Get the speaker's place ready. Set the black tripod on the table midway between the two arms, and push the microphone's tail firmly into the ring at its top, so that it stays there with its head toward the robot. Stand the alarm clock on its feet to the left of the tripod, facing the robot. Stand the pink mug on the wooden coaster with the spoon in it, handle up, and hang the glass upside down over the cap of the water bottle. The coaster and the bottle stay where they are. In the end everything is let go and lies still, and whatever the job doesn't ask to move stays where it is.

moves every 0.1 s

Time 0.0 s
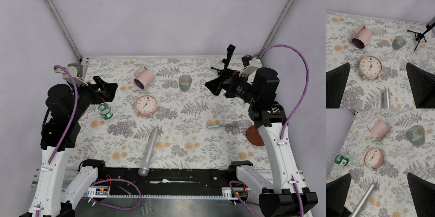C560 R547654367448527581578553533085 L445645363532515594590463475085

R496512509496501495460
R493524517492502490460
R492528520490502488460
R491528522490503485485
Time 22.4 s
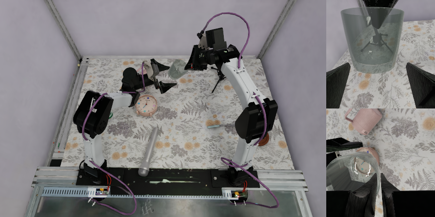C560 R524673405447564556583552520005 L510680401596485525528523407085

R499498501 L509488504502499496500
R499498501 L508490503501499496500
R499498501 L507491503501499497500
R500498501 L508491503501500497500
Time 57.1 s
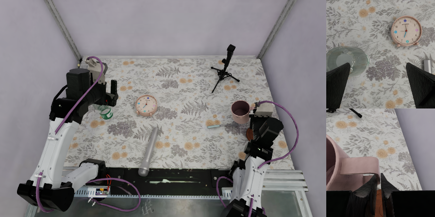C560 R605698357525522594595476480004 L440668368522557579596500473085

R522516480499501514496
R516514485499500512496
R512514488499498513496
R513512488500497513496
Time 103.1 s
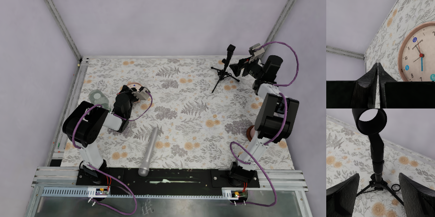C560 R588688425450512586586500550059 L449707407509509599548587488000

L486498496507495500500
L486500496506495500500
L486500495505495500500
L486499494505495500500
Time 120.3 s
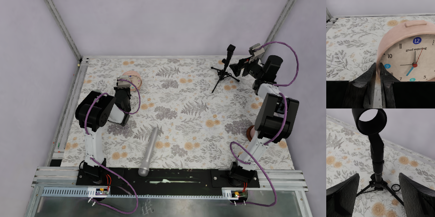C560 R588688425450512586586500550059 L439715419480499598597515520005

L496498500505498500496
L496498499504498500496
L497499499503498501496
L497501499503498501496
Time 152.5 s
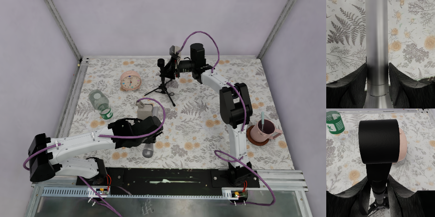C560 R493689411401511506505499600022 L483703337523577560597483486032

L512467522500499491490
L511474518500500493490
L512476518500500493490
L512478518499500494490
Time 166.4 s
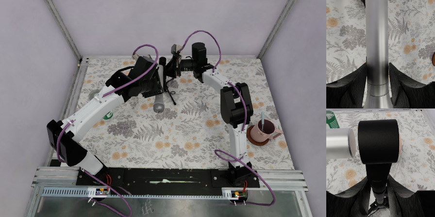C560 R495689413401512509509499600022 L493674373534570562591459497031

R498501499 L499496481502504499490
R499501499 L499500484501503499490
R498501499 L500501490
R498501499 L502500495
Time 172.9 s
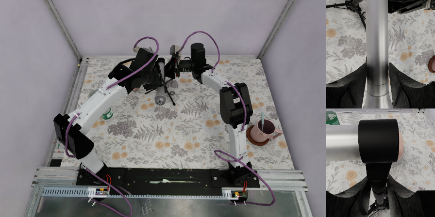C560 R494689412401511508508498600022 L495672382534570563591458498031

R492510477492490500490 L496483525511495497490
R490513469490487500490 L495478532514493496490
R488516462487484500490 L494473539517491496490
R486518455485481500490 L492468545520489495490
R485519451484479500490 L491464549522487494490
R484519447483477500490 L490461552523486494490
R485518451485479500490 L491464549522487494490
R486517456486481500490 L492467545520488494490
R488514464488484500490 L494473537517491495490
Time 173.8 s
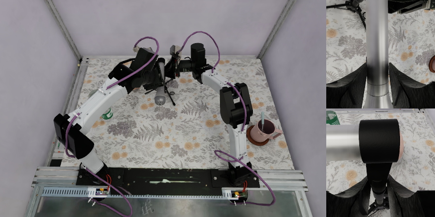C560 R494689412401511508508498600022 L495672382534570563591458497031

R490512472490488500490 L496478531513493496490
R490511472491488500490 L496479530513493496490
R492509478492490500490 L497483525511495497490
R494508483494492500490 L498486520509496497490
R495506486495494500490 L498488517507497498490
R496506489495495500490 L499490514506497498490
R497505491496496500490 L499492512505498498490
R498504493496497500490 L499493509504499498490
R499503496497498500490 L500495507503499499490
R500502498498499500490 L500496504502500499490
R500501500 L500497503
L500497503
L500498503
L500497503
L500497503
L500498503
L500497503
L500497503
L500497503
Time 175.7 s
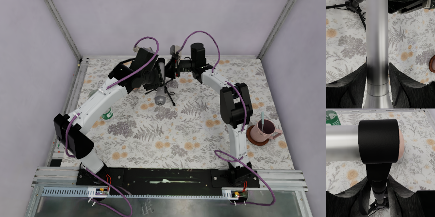C560 R494689412401512508508499600022 L495672382534570563591458497031

L500498503
L500497503
L500497503
L500498503
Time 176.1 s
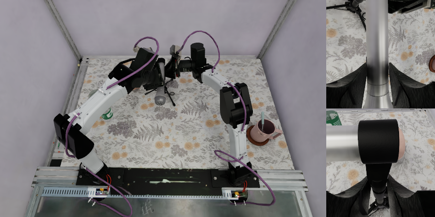C560 R494689412401512507507500600022 L495672382534570563591458497031

L500497503
L500497504
L500497504
L500497504
R500499502502501500540 L500497504
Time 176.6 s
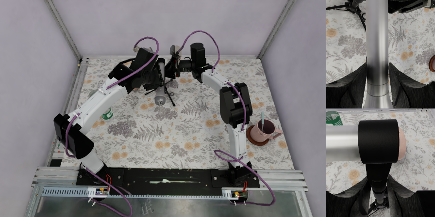C560 R494689412401512506506500600022 L495672382534570563591458497031

R500498502502501500540 L500497504
R500497503502502500540 L500497503
R500497505502503500524 L501498502
R501497506502504499520 L502498501
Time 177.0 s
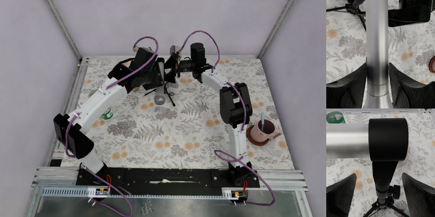C560 R494689410401511503504501600074 L494672383534570563591458498031

R501496507502504499513 L502498501
R501496507502504499500 L502498501501501499540
R501496507502505499500 L502498501501501499540
R501497507501505499500 L502498501501501500540
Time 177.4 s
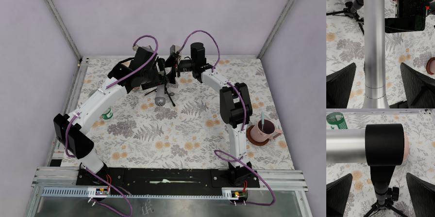C560 R494688410401511503503500600081 L495670384535567565590456497069

R501497507501505499500 L499503496499501501515
R514493506501505499500 L498505493497501502511
R527489506501505499500 L498506493497501503507
R539481505501505499500 L493499484496501503500
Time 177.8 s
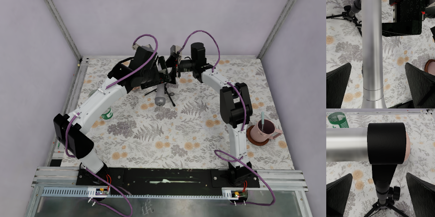C560 R495688410401510502502501600081 L495670385536566566589455497082

R547473504501505498500 L489491476496502503500
R549461501502505498500 L485484470496502503500
R544452497504504499500 L481476465496502502500
R532453496505503499500 L482478468497502502500
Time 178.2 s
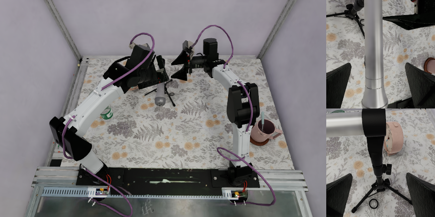C560 R507684412401511504505503600081 L493666383535566567589455497082

R528455494504502499500 L477477467496502503500
R527459494503502498500 L473479467494502504500
R524467495502503498500 L469480468493502505500
R521473495502504498500 L468482470493502505500
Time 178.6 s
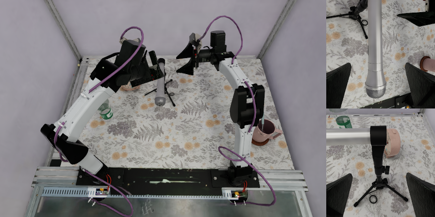C560 R514674411401510503503500600081 L486655379535563569589454497082

R517481495501504498500 L471487470493503504500
R512483495501504498500 L480496472492504504500
R509481496503503498500 L484500473492505504500
R508482497504503498500 L487501475492505504500
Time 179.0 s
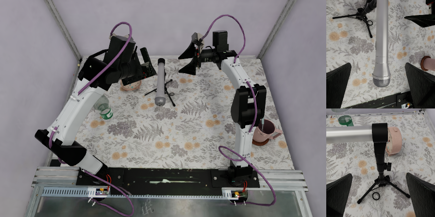C560 R516673410401511503503502600081 L480649376533564569589455498082

R507483498504504499500 L487500477492505503500
R507486499503504499500 L488499478493505503500
R508488499503504498500 L490500478493505503500
R508488499503504498500 L493504479493505503500
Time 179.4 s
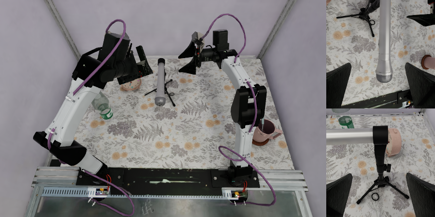C560 R516672410401510503503501600081 L477647375533564570590456498082

R508488498502504498500 L494504479493505502500
R507487499503504499500 L493504480493505502500
R507487499503504499500 L492502480493505502500
R507486500503504499500 L494502480494505502500
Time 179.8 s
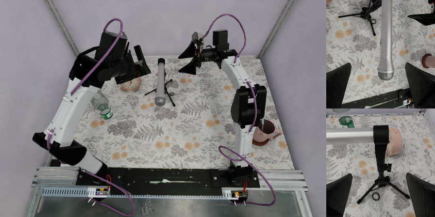C560 R516672410401510503503502600081 L475645375533564569590456498082

R507487499503504498500 L497505481494505502500
R508487499503504498500 L499509481493505502500
R508487500503504498500 L499509482493504502500
R507487500503504499500 L499508482493504502500
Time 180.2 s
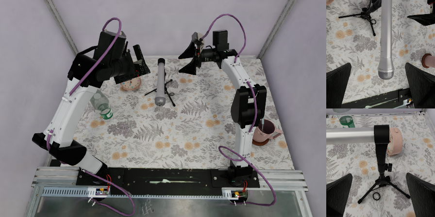C560 R516672410401511502503502600081 L475645375533564569590456498082

R507486500503505499500 L499509482493504502500
R507487500503505499500 L499508482493504502500
R507488500503505498500 L499508482493504502500
R508488499503504498500 L499508482493504502500
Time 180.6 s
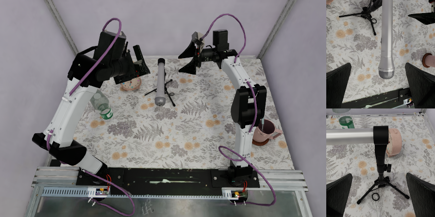C560 R516672410401510503503501600081 L475645374533565569590456498082

R508488499503504498500 L500507483494504501500
R508488499502504498500 L500507483494504501500
R507487500503505498500 L500507483494504501500
R507486500503505498500 L500507483494504501500
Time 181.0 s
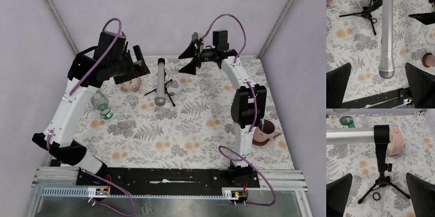C560 R516672410401510502503502600081 L475645374533565569590457498082

R507487500503505498500 L500507483494504501500
R508487501504505498500 L500507483494504501500
R507487500504505498500 L500506485494504501500
R507487500503505498500 L500506488495503502500
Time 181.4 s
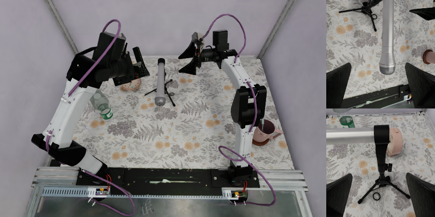C560 R516672410401510502503502600081 L474646372534567566590457498082

R507487500503505498500 L500505492497502501500
R507487500504504498500 L500502495
R507487500504504498500 L500501497
R507487500503505498500 L500502498
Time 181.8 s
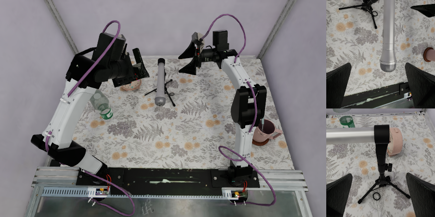C560 R516672410401511502503502600081 L474646371534568565590457498082

R507486500503505499500 L500502498
R507486501503505499500 L500503498
R507486501503505499500 L501503498
R508488500503504498500 L501503498
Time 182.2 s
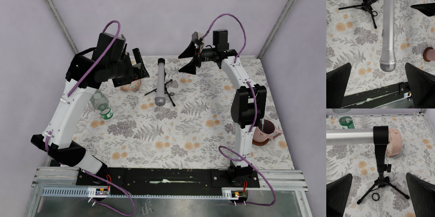C560 R516672410401510503503501600081 L474646371534568565590457498082

R508488499503504498500 L501503498
R508488499503504498500 L500503499
R507488500503504498500 L500503499
R507487500503505498500 L500503499
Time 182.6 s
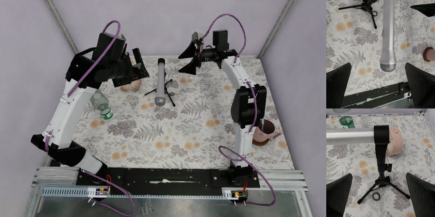C560 R516672410401510502503502600081 L474646371534568565590457498082

R507487500503505498500 L500503498
R507487500503505498500 L500503498
R507487500503505498500 L500503499
R507487500503505498500 L500503499
R507487500503505498500 L500503499
R507487500503504498500 L500503499
R507487500503504498500 L500503499
R507488500503504498500 L500503499
R507488501503504499500 L500502499
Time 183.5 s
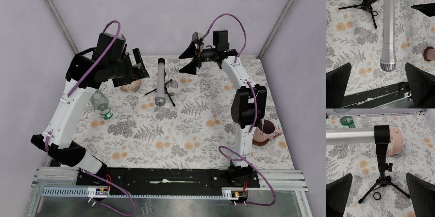C560 R516672410401511503503503600081 L474646371534568565590457497082

R506488501504504499500 L500502499
R506488501504504499500 L500502499
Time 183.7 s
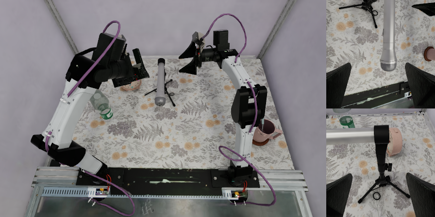C560 R516672410401510503503502600081 L474646370534568565590457498082

done
